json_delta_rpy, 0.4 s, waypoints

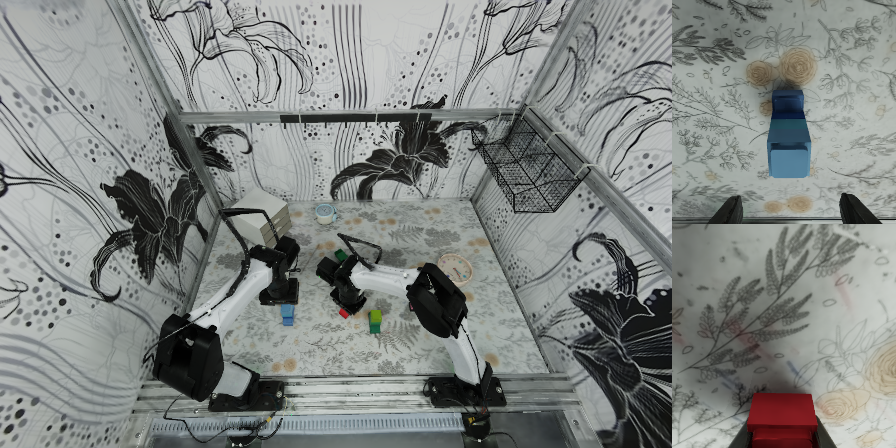R 245 15 20, -1 -2 -100, -67 -74 2, 31. L 225 213 125, 1 0 -100, 0 -100 0, 54. Camera -119 54 906, 64 0 -77, -2 -100 -1

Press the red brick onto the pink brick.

{"right": {"position": {"x": 35.8, "y": -57.6, "z": 45.4}, "rotation": {"roll": 0.6, "pitch": -0.5, "yaw": 12.6}, "grip": 0.00}, "left": {"position": {"x": -0.4, "y": -0.2, "z": -0.8}, "rotation": {"roll": -0.3, "pitch": 0.7, "yaw": 0.0}, "grip": 0.60}}
